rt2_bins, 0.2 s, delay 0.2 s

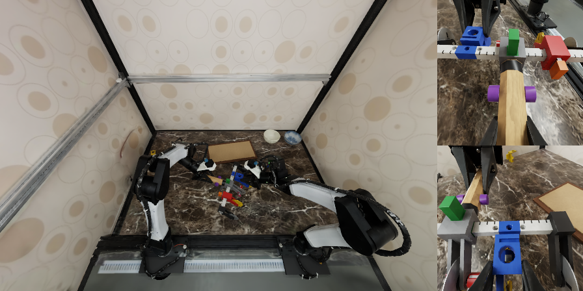R 285 -67 122, 26 85 -46, 93 -35 -13, 28. L 278 100 120, -36 -77 -53, -93 34 14, 28. Camera -55 64 799, 63 -1 -77, -1 -100 0

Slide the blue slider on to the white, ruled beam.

0 128 128 128 128 128 128 255 128 128 128 128 128 128 255
